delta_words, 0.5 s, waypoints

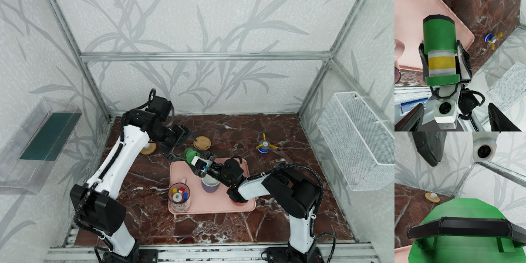R -26 711 462, -82 -7 56, 51 -52 68, 54. L -36 614 428, 62 78 11, 57 -54 62, 79. Camera 889, 0 77 64, 100 0 0

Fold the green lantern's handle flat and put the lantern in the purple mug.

R right 7 up 28 away 4 tipaway 5 cw 2 tipleft 4 close 41 L right 1 up 1 near 4 tipnear 1 tipright 1 open 1
